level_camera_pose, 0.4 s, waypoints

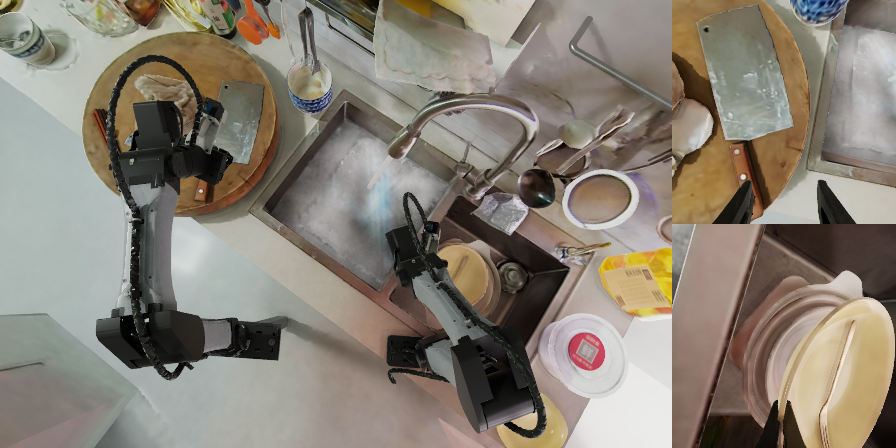R 237 942 85, 45 88 16, 88 -40 -26, 3. L -245 742 300, 20 87 45, 91 0 -41, 46. Camera 952, 0 98 20, 100 0 0
R559735271545588516588460474003 L439686325520587545591500459046

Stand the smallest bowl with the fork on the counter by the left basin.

R563720268561579508577442474000 L439686325520587545592500460046
